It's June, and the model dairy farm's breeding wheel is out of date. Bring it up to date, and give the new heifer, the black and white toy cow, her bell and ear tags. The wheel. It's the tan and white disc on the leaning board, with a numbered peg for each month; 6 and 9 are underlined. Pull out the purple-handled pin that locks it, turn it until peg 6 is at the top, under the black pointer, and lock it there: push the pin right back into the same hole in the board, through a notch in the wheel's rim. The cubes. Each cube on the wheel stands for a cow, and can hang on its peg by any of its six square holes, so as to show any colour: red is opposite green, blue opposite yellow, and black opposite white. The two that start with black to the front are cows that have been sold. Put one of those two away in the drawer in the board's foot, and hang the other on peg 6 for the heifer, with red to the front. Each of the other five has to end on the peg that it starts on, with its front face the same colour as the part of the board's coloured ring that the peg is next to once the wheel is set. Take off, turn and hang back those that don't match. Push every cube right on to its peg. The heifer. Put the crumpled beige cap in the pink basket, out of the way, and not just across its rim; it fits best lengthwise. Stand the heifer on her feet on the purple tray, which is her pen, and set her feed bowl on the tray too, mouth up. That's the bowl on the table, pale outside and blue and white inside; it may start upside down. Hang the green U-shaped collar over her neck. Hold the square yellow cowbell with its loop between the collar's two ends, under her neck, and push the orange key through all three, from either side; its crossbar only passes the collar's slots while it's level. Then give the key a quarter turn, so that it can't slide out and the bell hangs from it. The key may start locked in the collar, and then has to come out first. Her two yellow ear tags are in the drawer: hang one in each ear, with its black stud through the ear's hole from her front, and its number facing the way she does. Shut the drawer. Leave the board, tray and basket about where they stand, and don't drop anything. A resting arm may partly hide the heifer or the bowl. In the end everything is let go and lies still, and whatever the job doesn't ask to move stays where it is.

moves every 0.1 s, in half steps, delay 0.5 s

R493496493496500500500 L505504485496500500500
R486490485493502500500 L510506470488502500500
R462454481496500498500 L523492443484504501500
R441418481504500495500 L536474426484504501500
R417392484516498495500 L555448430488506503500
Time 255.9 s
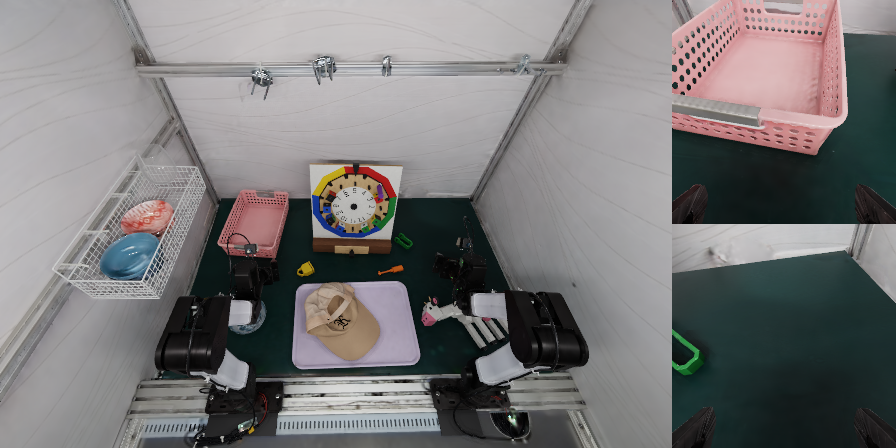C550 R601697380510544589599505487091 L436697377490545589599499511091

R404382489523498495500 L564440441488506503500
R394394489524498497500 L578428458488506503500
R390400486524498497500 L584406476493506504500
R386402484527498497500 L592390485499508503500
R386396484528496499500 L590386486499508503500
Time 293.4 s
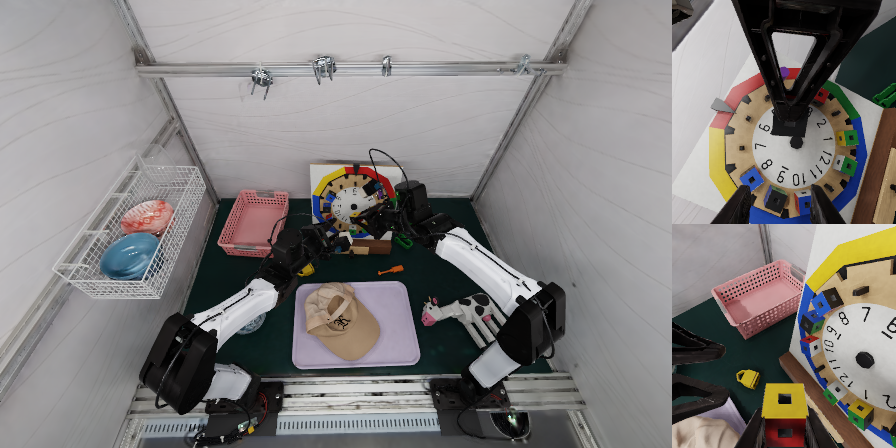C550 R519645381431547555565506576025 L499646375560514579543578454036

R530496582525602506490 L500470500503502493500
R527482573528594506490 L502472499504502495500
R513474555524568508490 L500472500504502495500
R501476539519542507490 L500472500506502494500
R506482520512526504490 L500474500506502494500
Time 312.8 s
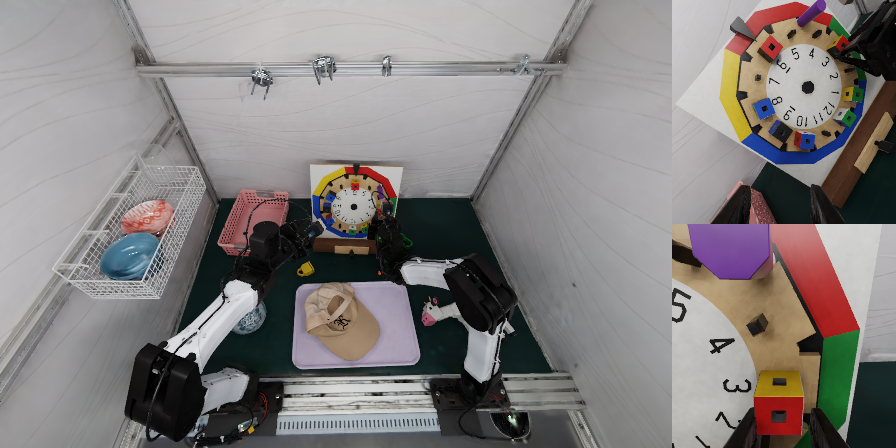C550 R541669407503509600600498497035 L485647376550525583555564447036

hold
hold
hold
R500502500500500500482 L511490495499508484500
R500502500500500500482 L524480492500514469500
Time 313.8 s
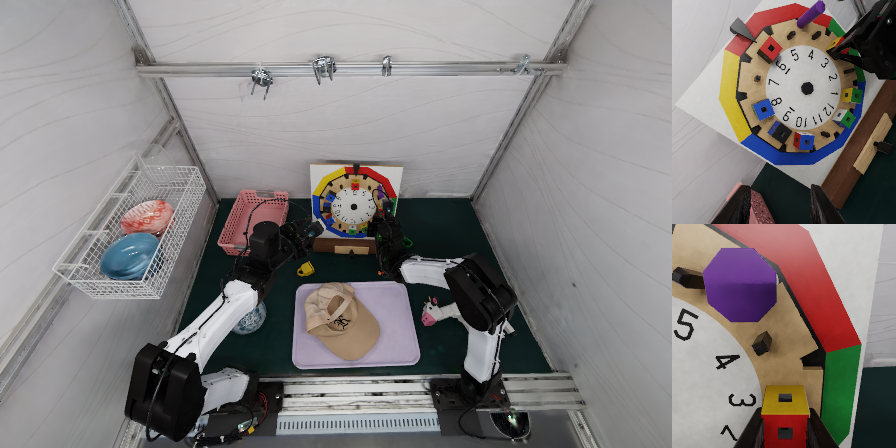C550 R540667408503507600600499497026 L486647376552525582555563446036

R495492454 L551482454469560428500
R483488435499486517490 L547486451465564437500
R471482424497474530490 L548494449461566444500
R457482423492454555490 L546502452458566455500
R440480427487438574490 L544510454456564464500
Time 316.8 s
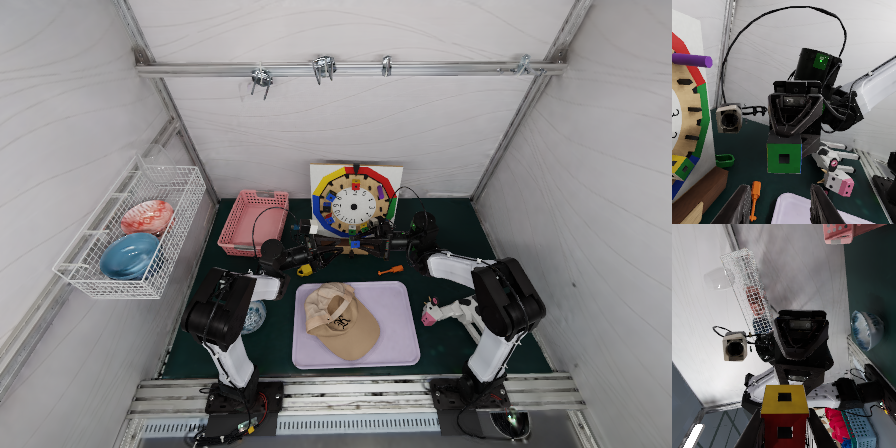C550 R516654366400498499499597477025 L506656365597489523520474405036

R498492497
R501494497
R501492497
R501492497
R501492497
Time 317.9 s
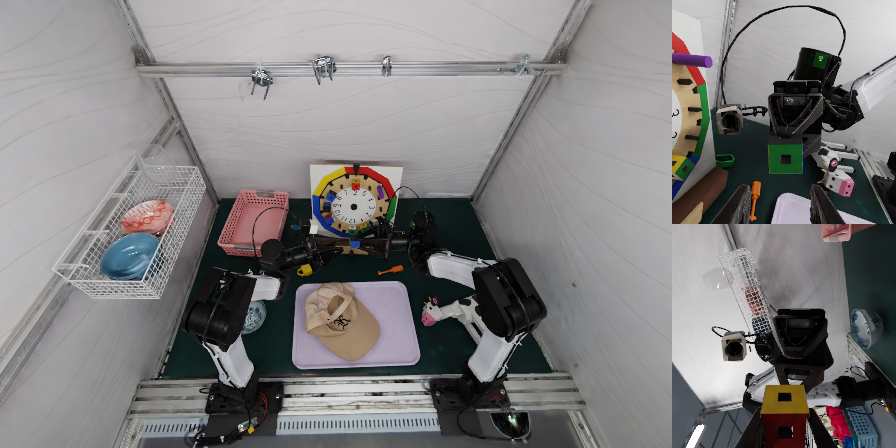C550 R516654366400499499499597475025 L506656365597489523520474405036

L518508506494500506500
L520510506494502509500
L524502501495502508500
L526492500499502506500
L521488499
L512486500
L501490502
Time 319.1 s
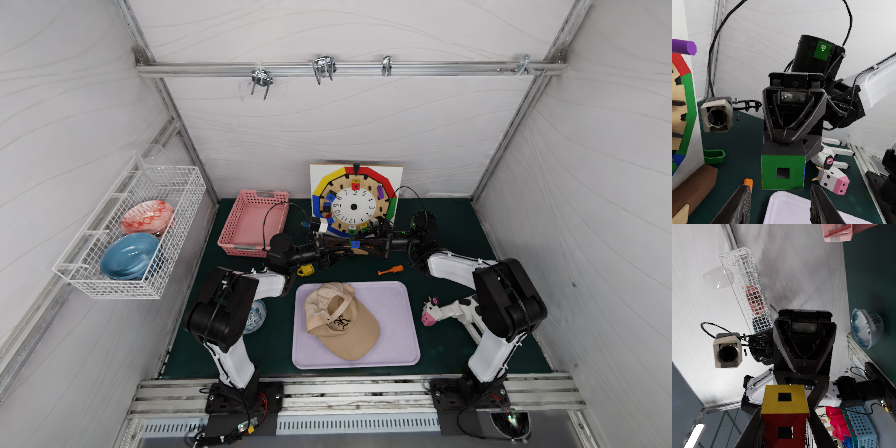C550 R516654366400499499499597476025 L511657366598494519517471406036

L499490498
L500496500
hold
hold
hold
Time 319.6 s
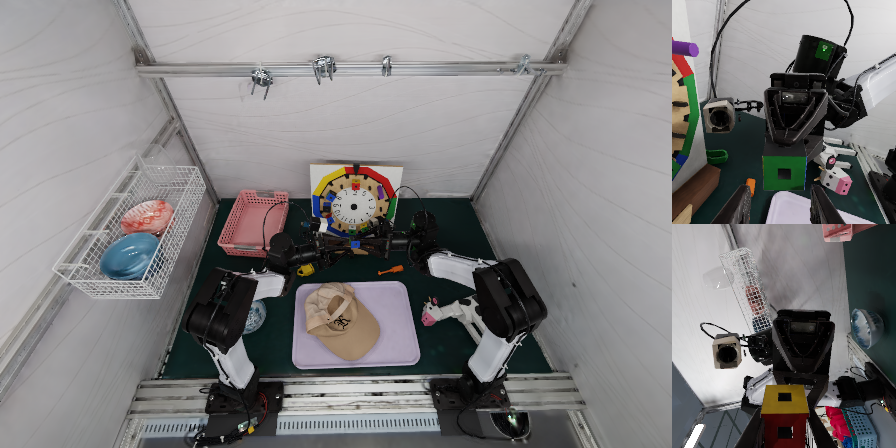C550 R516654366400499499499597476026 L511657366598494520518472406036

L506500501
L509500504500498500500
L515500505
L517502508
L518506510
L513510509
L511516507494500501500
L513518506492500503500
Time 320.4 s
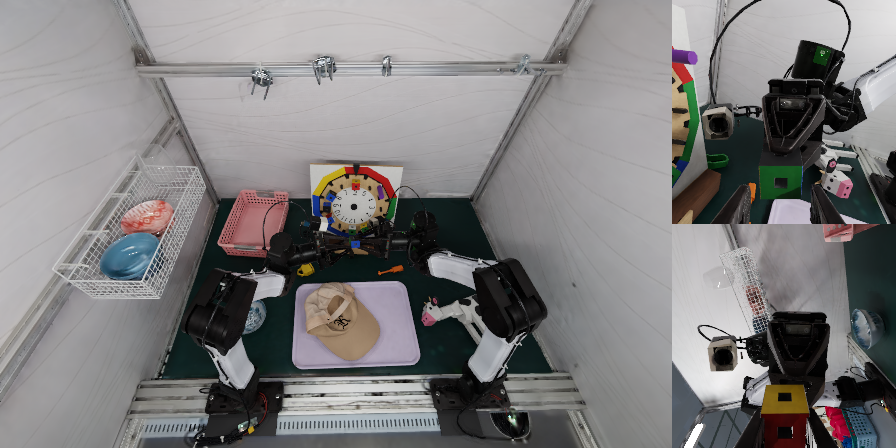C550 R516654366400499499499597476026 L512655366598493521518474405036

L511520507492500503500
L509522506492500503500
L504524507493500504500
L503526505493500504500
L503524505493502504500
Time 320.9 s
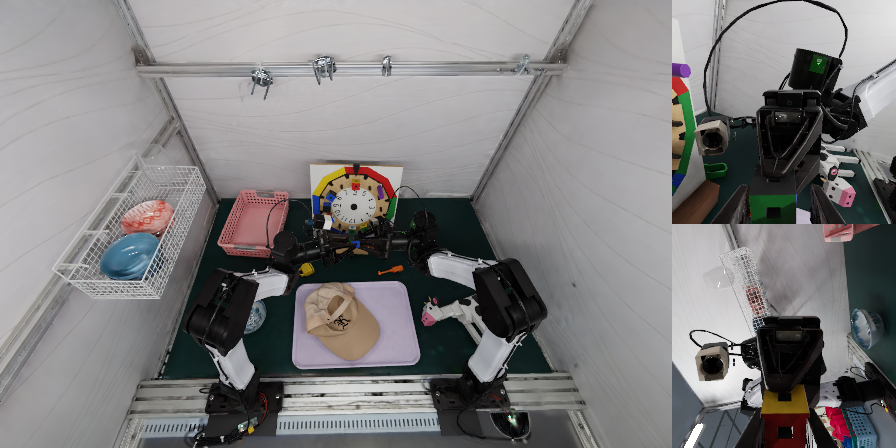C550 R516654366400499499499597476026 L515653366597491521518476405036

L503524505492502503500
L503522505492502503500
L502518503494502501500
L500508500
hold
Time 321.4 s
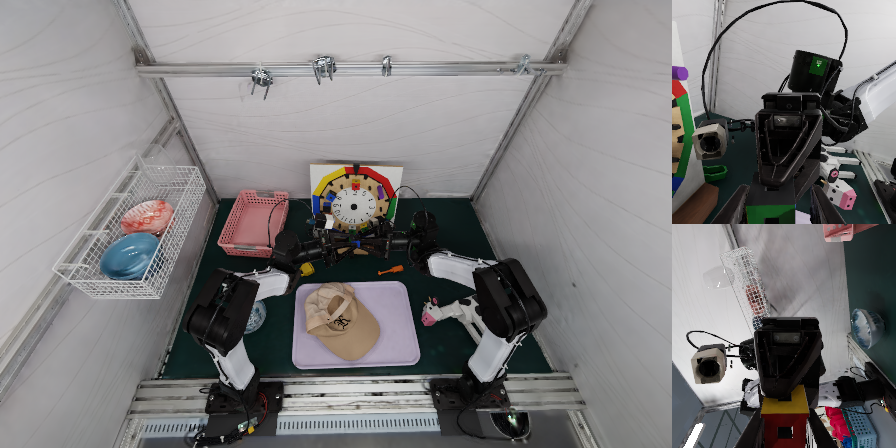C550 R516654366400499499499597476026 L516652366597491521518476405036

hold
hold
L499500498500500500482
L499498498500500500482
L500500500500500500490
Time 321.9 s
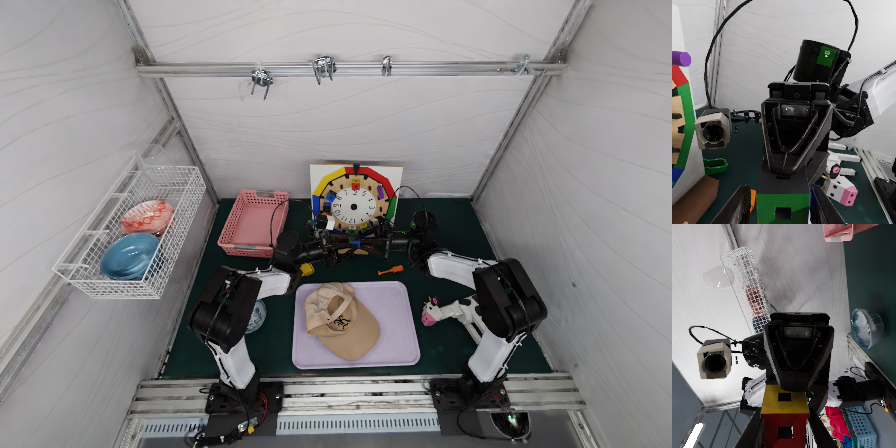C550 R516654366400499499499597476026 L516655367598493521519474405036

L498500501500498500492
L498500501500498500492
L500500500500498500492
hold
hold
hold
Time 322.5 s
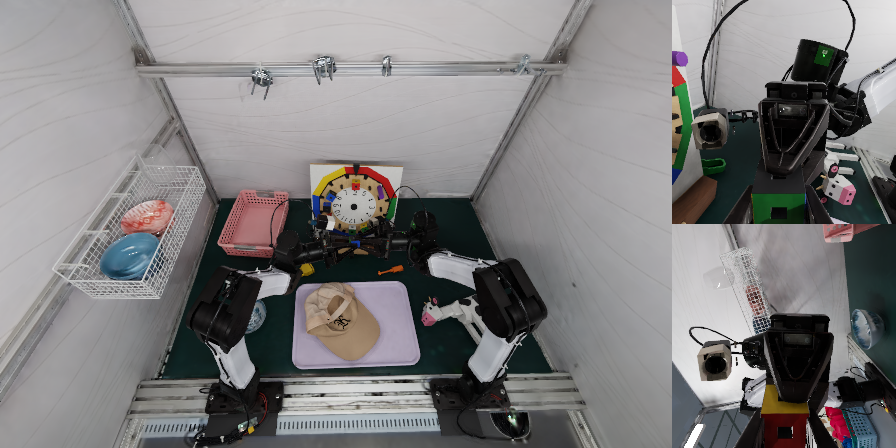C550 R516654366400499499499597476026 L516655367598493520518474405026

hold
R500500500500500500514
R500500500500500500510
R500500500500500500506
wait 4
R512502500
R523504500503500501500
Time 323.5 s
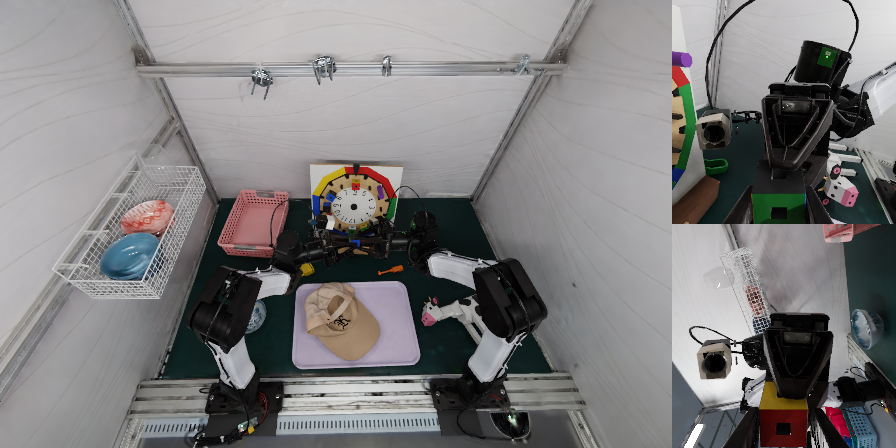C550 R516654366400499499499597476035 L516655367597493522519474405026

R552508503510508496500 L495498503500498500490
R576506512519518493500 L490500506501496502490
R597504519538536481500 L487508525499478506490
R605506524550552471500 L488512541501462509490
R608512522558558457500 L496518569503432517490
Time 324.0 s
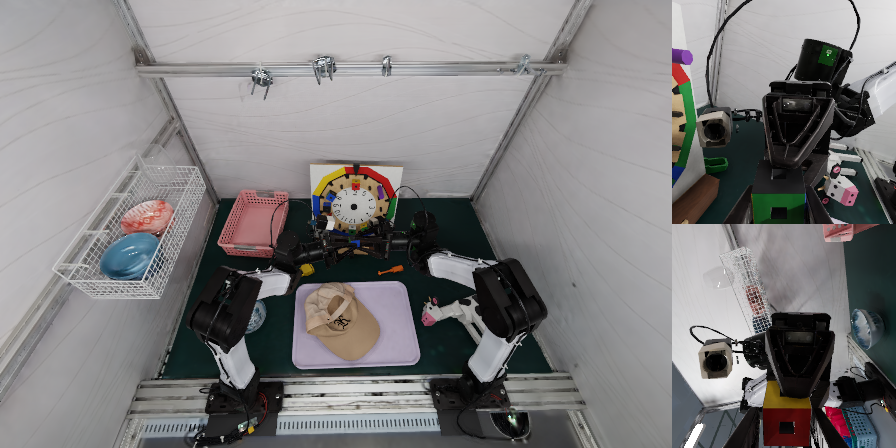C550 R517655365400499499499597476035 L516656367597493522519473406026

R611522523558564445500 L502524593506410525490
R614526523554560431500 L512524599506396529490
R616530519548556423500 L509520605506388532490
R613522519541548418500 L507508606510386531490
R610510518535542417500 L507508606510384531490
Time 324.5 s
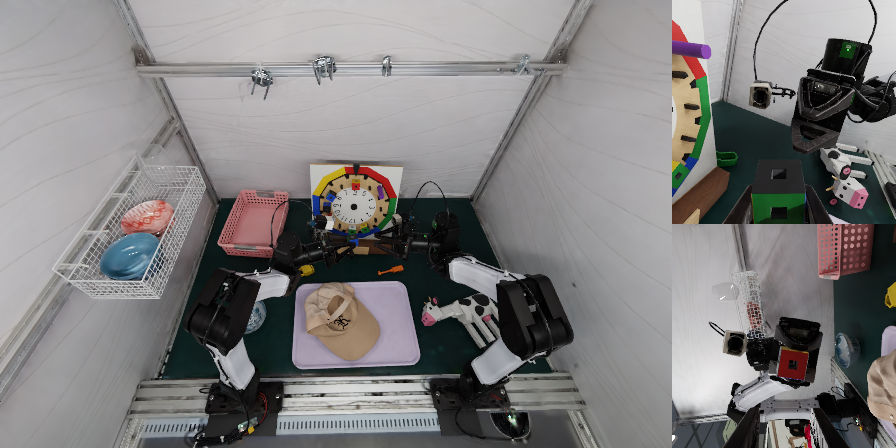C550 R534653367402506521506600499035 L515657371594497535533472410026

R584490518529530437500 L510528600504386533490
R559478515522522456500 L513536589501390535490
R531486509511512479500 L516530578501402532490
R514488508505508492500 L521522567502414529490
R509488506 L523514552502442518490
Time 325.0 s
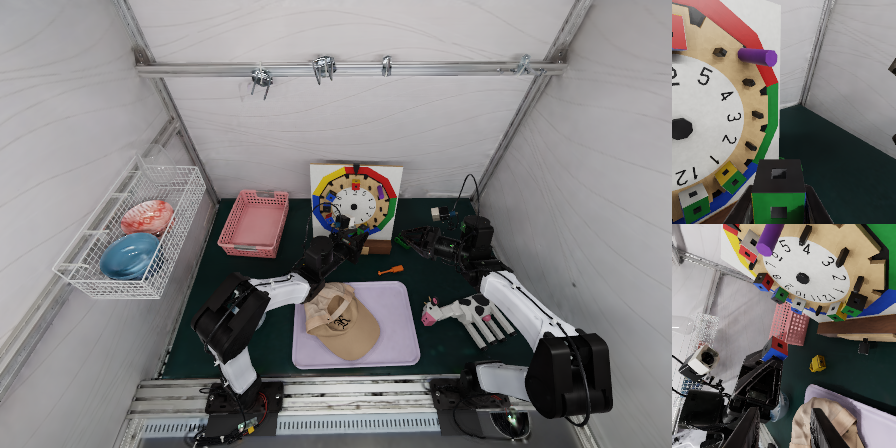C550 R552652369421525555544587523035 L524659382565506576575483437026

R509488506 L531510538504468510490
R508488505 L513512520501484506490
R508488505 L506512513500490504490
R508488505 L499514510499494506490
R508488505 L500512512499496506490
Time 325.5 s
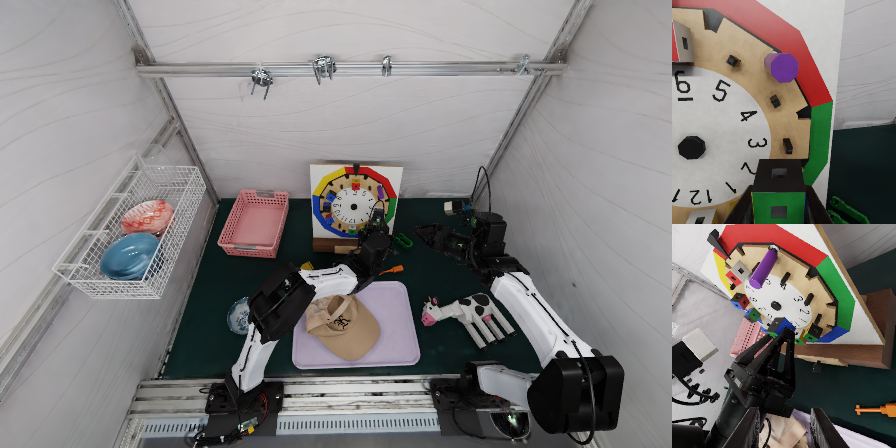C550 R560649371432533566563573528035 L537661396516509598599497484026

R506488506 L502512511
R505490504 L504512510
R504492502 L504512507
L503510505
L501506502
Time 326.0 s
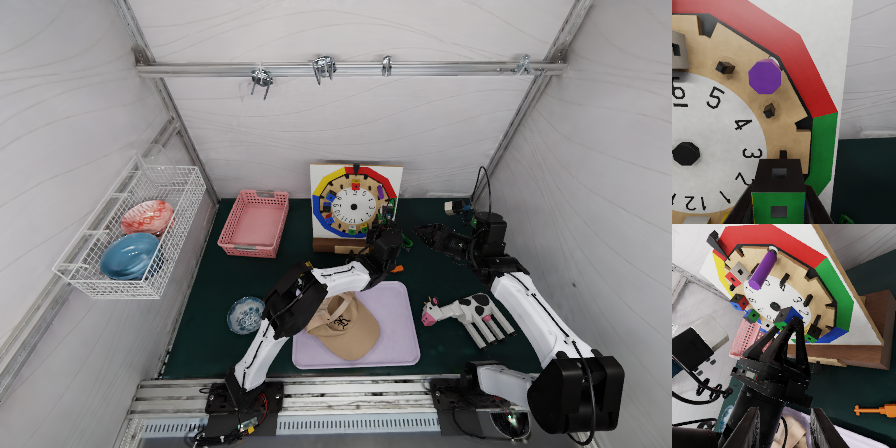C550 R560649371433533566563573527035 L539661398506508599600499494026

hold
hold
hold
hold
hold
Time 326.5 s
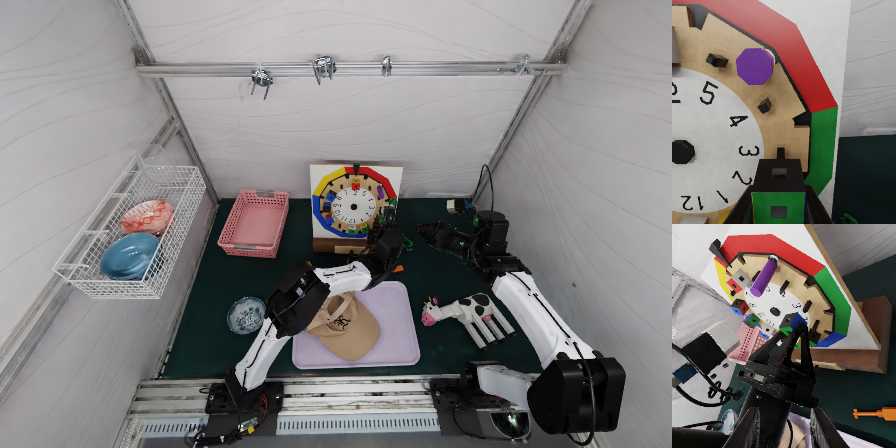C550 R561648372434533568564572527035 L540663399505509599600501495026

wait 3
L499502506497500499490
L496508509496498500490
L496508509
L497516511494498501490
L497524514492498503490
L495524515492498503490
L493520516494498501490
L493514519
L495512515
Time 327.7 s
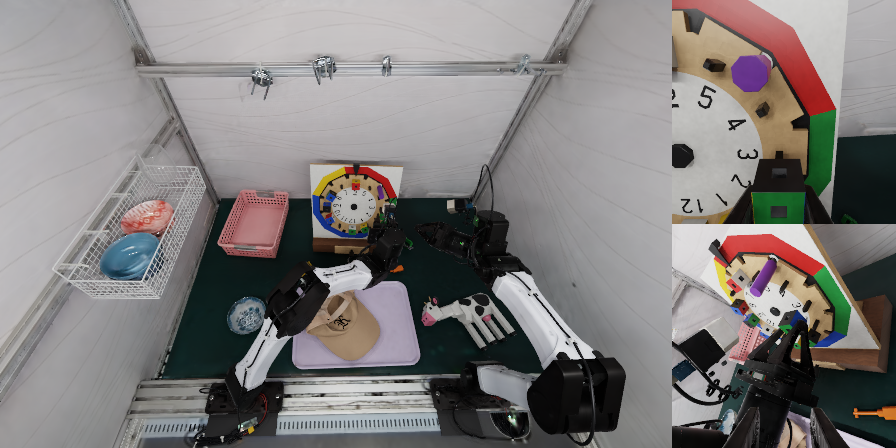C550 R561648372434533568563572527035 L540662399505510599600502495026

L496512512
L497512507
L497514507
L497512507
L497512507
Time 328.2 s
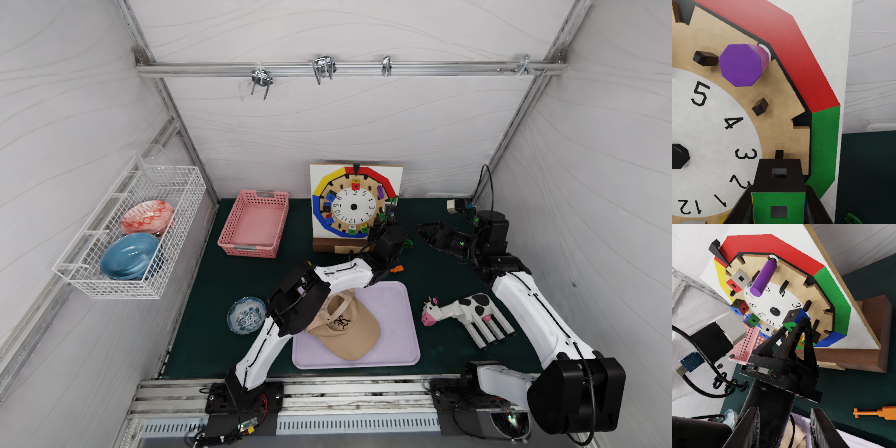C550 R561648372434533568563572527035 L540663401504512599600504496026

L497510507
L498506504
hold
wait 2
L503500501
L504500502501500497490
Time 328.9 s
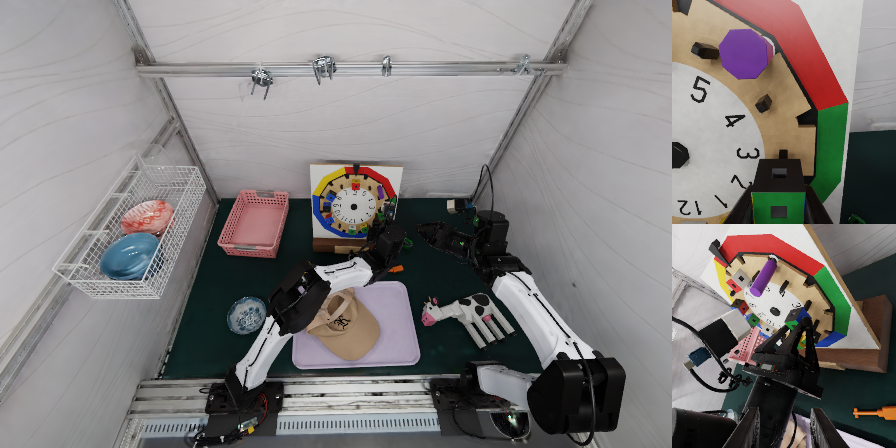C550 R561648372434533568563572527035 L539665402503513599600503496026

L504500502
hold
hold
hold
hold
hold
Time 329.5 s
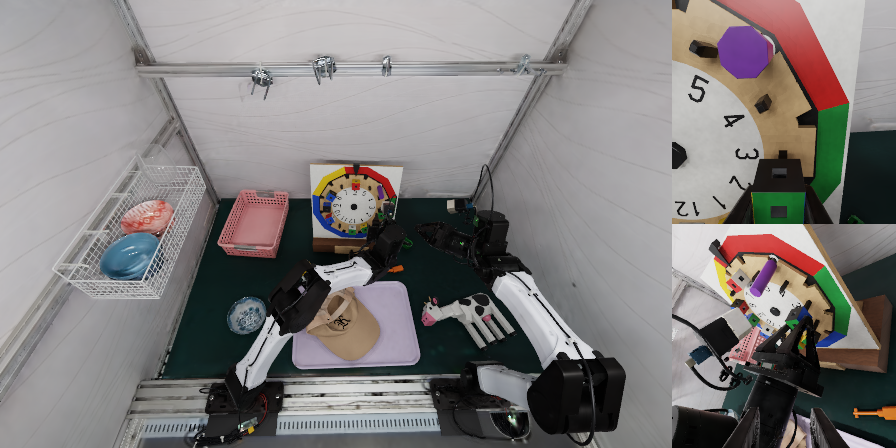C550 R561648372434533568563572527035 L540665403504513599600502496026

hold
hold
hold
L502500503
L503502508500502500490
L502504511
L499506513
L496504509
L497504507
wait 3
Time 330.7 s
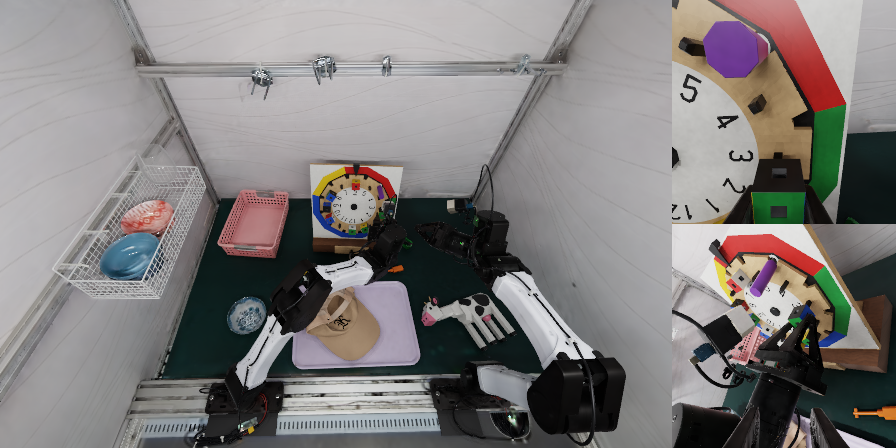C550 R561648372434533568563572527035 L540665404504513599600501496026

hold
L501502506
L502502511
L502504515
L501506516
L501504516
L501504516
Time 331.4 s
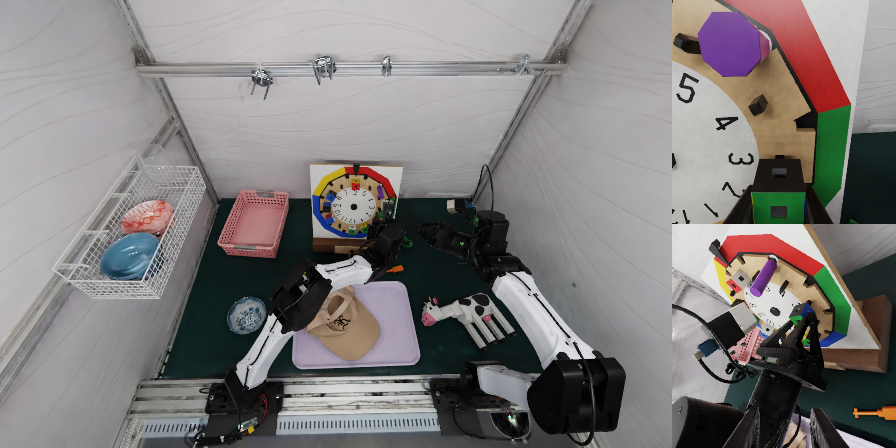C550 R561648372434533568563572527035 L540666405505513599600501495026

L500504514
L499502510
L500500504
hold
hold
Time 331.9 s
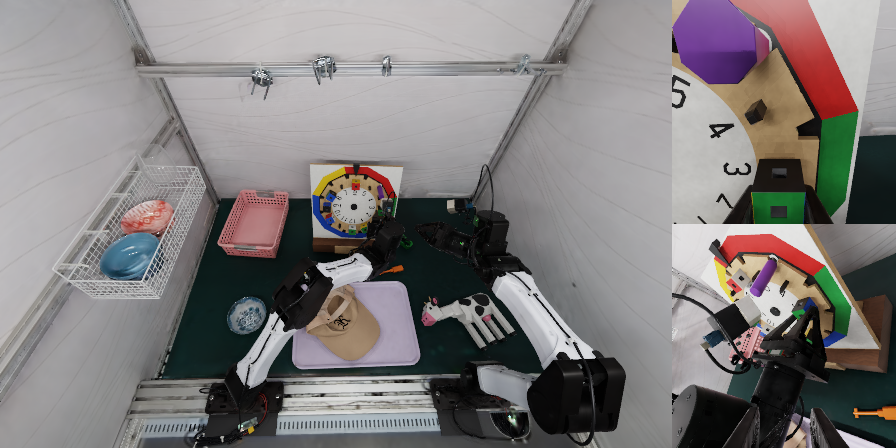C550 R561648372434533568563572527035 L540666408504513599600501495026

L499500503501500502514
L501500502501500502510
L499500503501500502507
hold
hold
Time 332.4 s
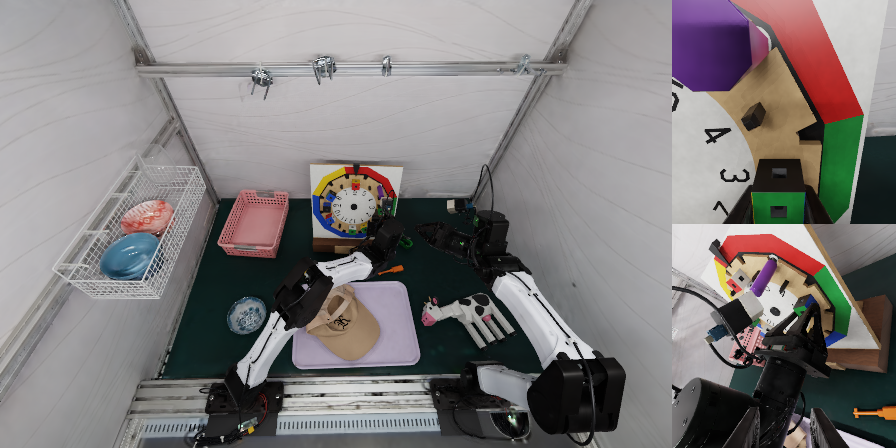C550 R561648372434533568563572527035 L540666409504513599600501495026

hold
L500498488
L501494478501498497500
L496488448500498500500
L493484422501498502500
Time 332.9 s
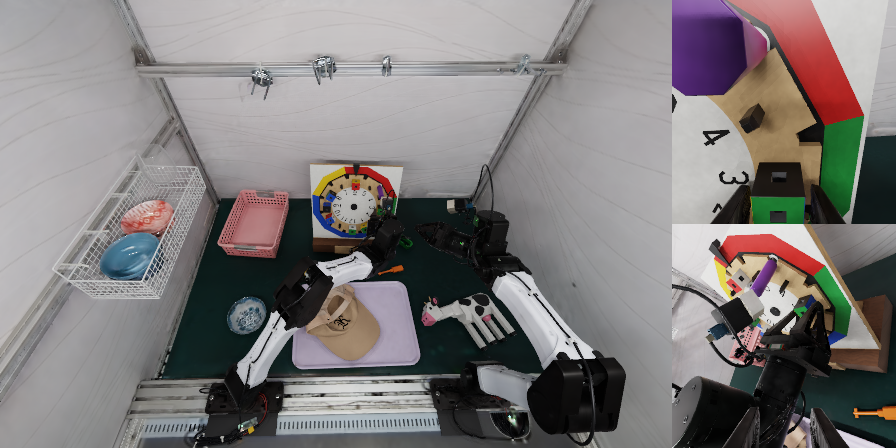C550 R561648372434533568563572527035 L540666409505513599600501495036

L488478401501500521500
L488456394505504530500
L477460418504508556500
L465480444502512579500
L457504465501514596500
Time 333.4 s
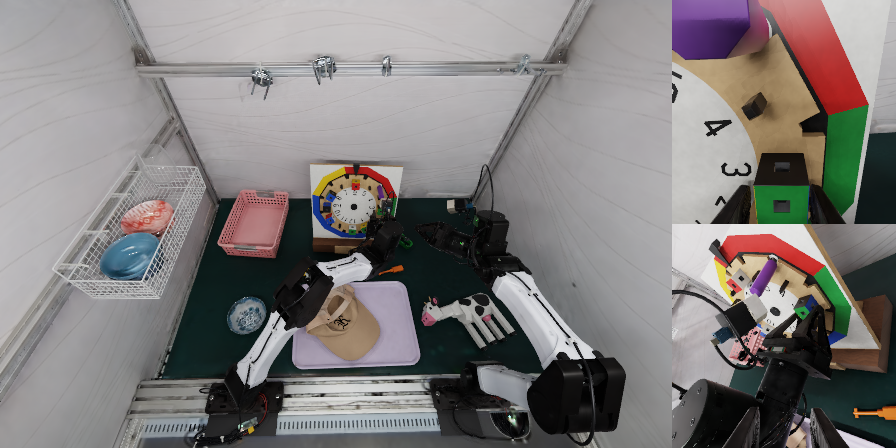C550 R561648372434533568563572527035 L539671406504516599600505496036

L450524477497514605500
L449528482498518603500
L453520485497520596500
L461512506499518574500
L473502529501514554500
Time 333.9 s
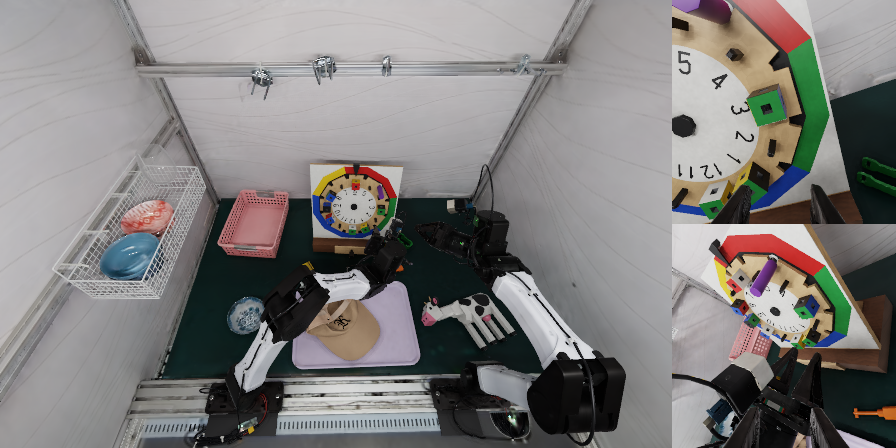C550 R561648372434533568563572527035 L538673391506519598590541486036

L479496539501508528500
L483498541502500511500
L497498525
L504500510
L504498500
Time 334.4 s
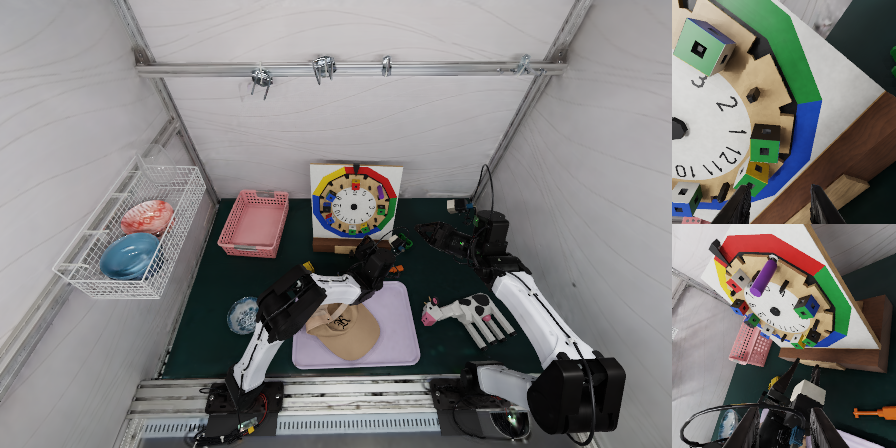C550 R561648372434533568563572527035 L531684391503526596551582476036

L503492498
L503492498
L503492498
L503492498
L503492498
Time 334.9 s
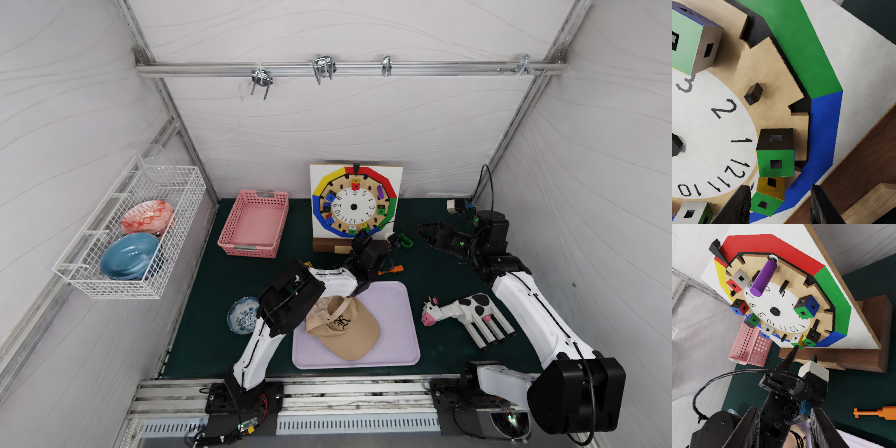C550 R561648372434533568563572527035 L528684396501526596546585476036

L503494498
L502494499
L500496500
L500496500
L500496500
hold
L500496500
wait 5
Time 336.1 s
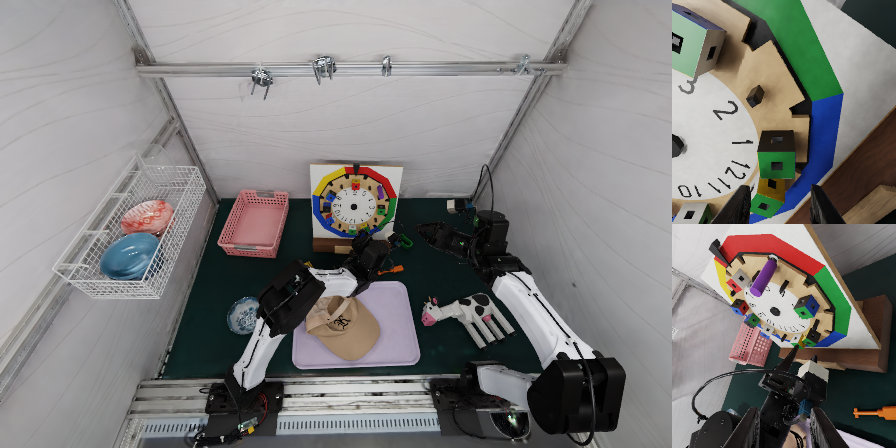C550 R561648372434533568563572527035 L528684396502526597547585476036

L500498504500502500518
L502498511500502500518
L503500520500502500511
L503504527
L499514524
L494528525496500505500
L494540520494500509500
L497542521494502509500
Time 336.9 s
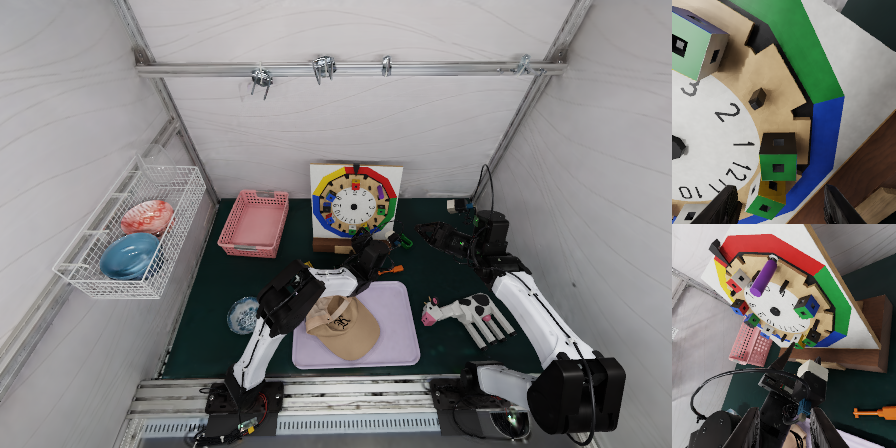C550 R561648372434533568563572527035 L529682397503525597548584477053

L496538519494500509500
L494534520495500508500
L492534521496500509500
L492536514495500510500
L493536511495500510500
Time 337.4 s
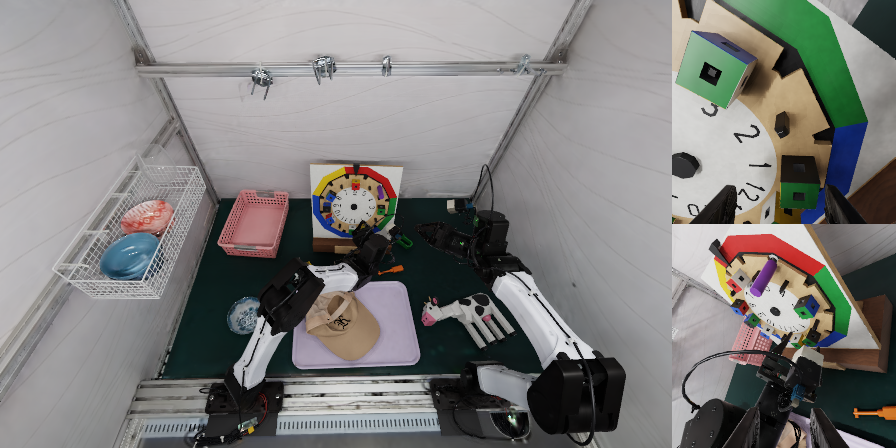C550 R561648372434533568563572527035 L530680401504523597551583478053

L494532506496500509500
L496530505496500509500
L494532506496500509500
L494532506495500508500
L493528504495500508500
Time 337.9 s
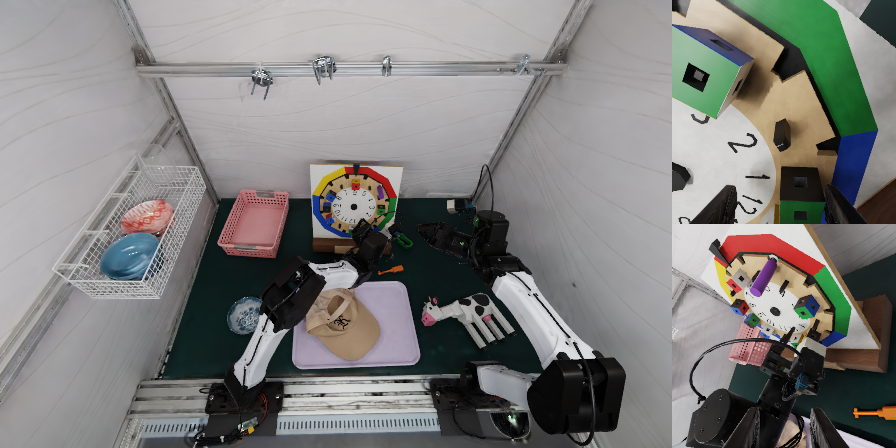C550 R561648372434533568563572527035 L529681404504523597551583478053

L495516503
L498504501
hold
hold
L500502500498500501463
L499502498498500501463
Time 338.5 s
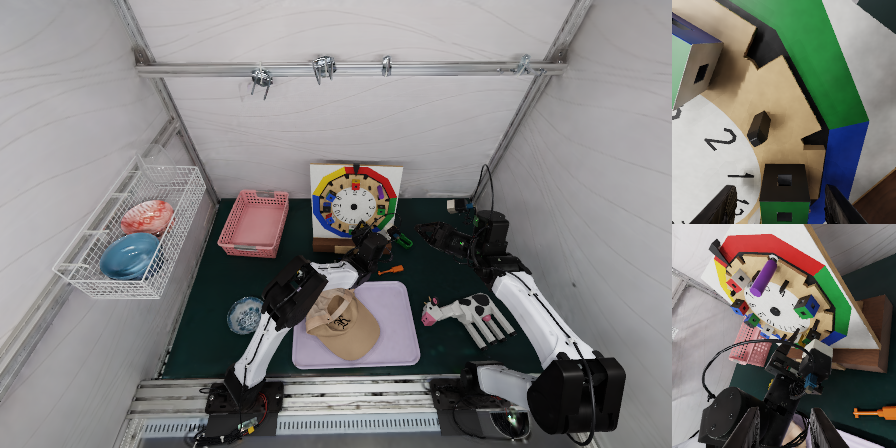C550 R561648372434533568563572527035 L529684404503525597549584477053

L500502500500500500480
L497498499500498500492
L497498499500498500492
L497498499500498500492
hold
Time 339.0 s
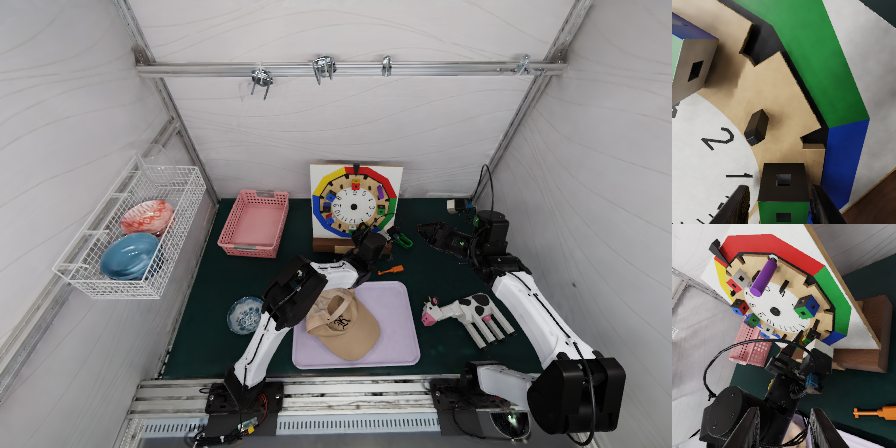C550 R561648372434533568563572527035 L529685404503525597548585476031

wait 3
L500496493
L500494486
L500490469501498497490
L499488453500500493490
L497476436497508480490
L502468421494516468490
L501448415487530442490
L503426414485544420490
R484490501497500514500 L500396410483552402490
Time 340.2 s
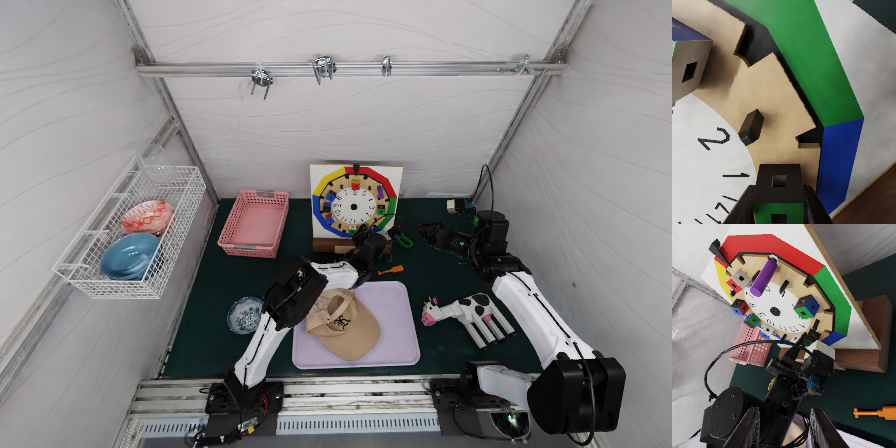C550 R561648372434533568563572527035 L529685403503525597548585476026

R468480501495502529500 L499376408484556392490
R431476491489500554500 L491374411485558389490
R398482481482498573500 L489378408483558390490
R381488468475494584500 L487392407486556398490
R383478467476496590500 L482396407487554404490
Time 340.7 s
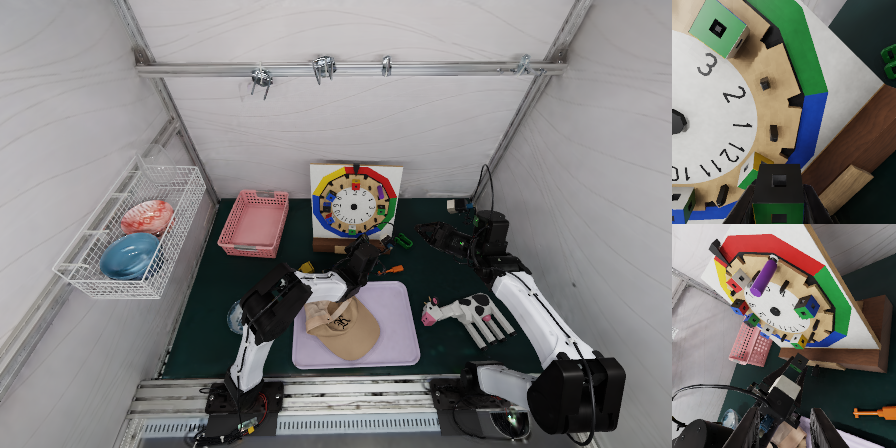C550 R561648372434532568563573527035 L526681388520531593562570464026

R391482469478498585500 L483418428493542429490
R395496471474498580500 L483438447497528450490
R419520475476498553500 L493458467502518473490
R442536479480498529500 L497478476504510488490
R476522492490502514500 L498484482506508494490
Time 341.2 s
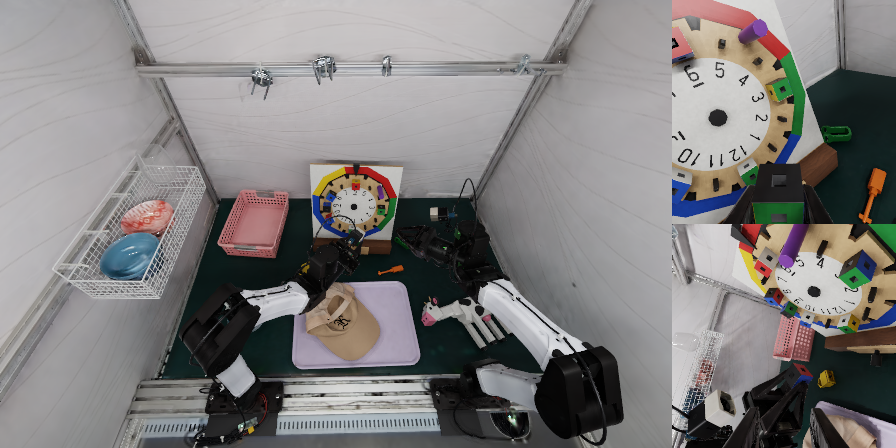C550 R541647366421513560530594518035 L518661373560513579578515439026

R494510499495506508500 L498486482507506496490
R503504501499506506500 L498486482507506496490
R503508501498506504500 L498486485507506496490
R502512499 L499484484507506496490
R502516499 L499484484507506496490
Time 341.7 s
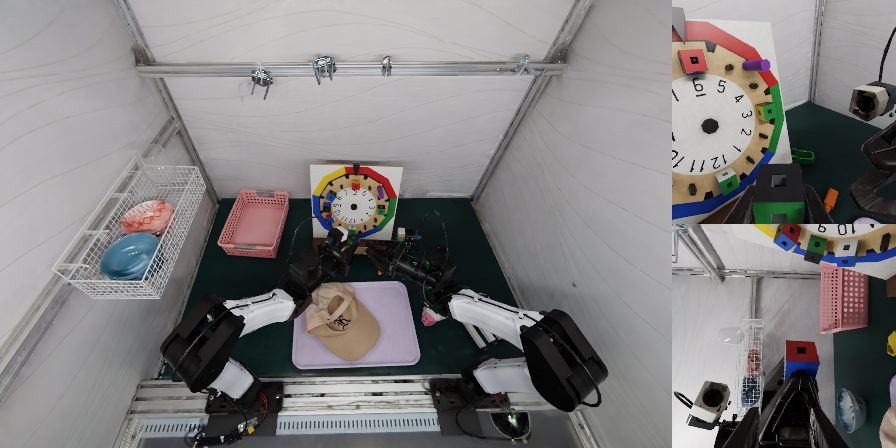C550 R523653360415500553502600504035 L515656369567505574574499433026

R502516499 L499484487505504497490
R503510501 L499484491505504497490
R500504500 L500490496
hold
L500504500
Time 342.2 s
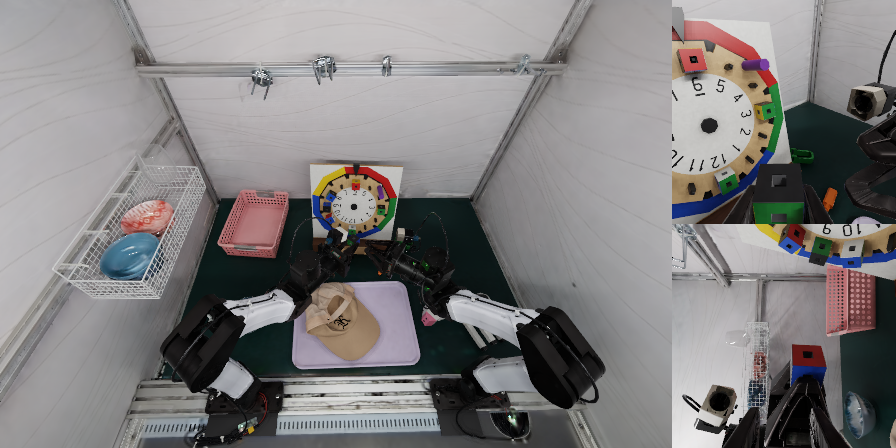C550 R523653360417497555499600504035 L515656369568504573573499432026

L500504500
L498504501
hold
hold
hold
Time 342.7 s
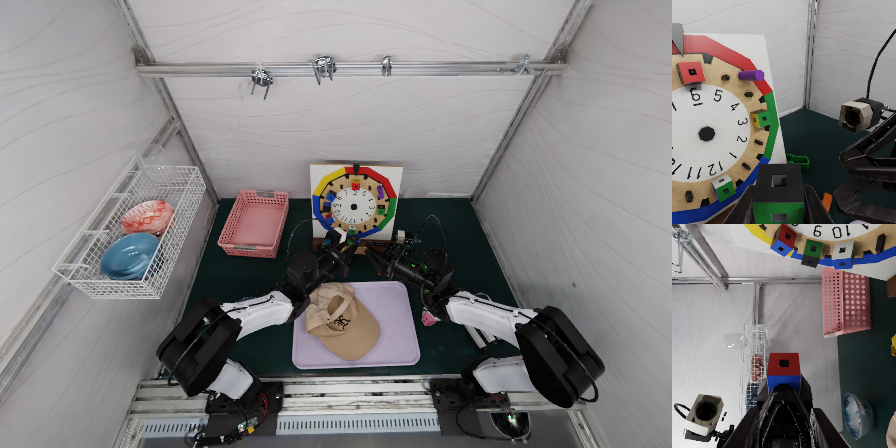C550 R523654360417498556499600502035 L515654367570501572572500430026

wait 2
R494500506
R491500508501500497500
R487500513
R485492514
R482484516
R482480516
R485482514
R491484513
R496488509
R498486508
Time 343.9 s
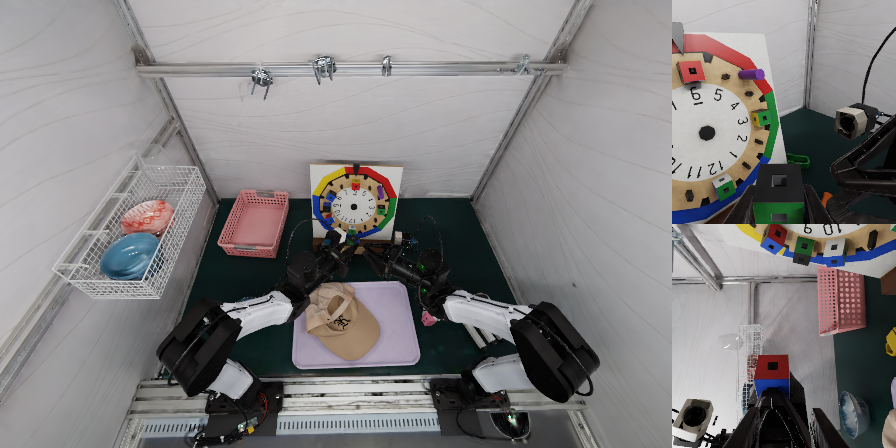C550 R522656361417500556500600500035 L515654367569501572572500431026

R497486507
R497486507
R497488507
R498494504
hold
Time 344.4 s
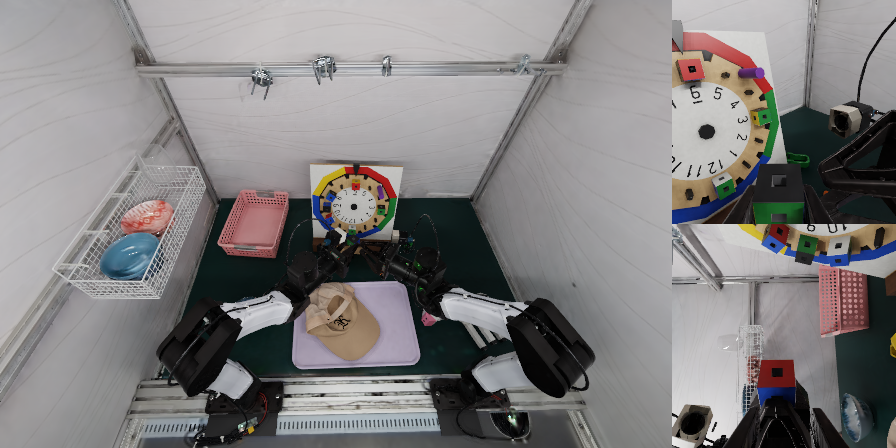C550 R520656362417500556500600501035 L515654367569501572572499431026

R500504500
hold
hold
hold
hold
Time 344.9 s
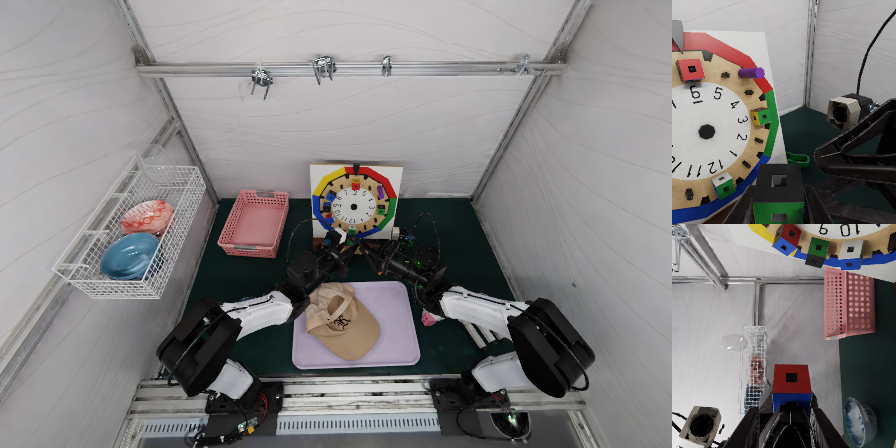C550 R519653363417498556500600503035 L515654367569501572572499431026

hold
R496498505
R491498508
R487498510
R486498511
